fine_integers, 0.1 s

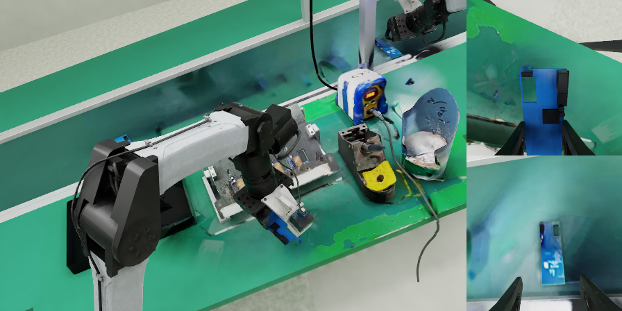R 626 -477 66, 72 4 -69, -4 -100 -9, 61. L 208 71 65, -11 0 -99, -37 93 4, 38. Camera -216 128 710, 70 -4 -72, -28 -93 -23
62610,-47699,6579,-28238,1060,-12035,6134,20758,7139,6547,5679,-29835,-252,3790

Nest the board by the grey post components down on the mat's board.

63683,-47231,5611,-28196,1127,-12169,6026,20274,6046,7091,5208,-29700,68,2698
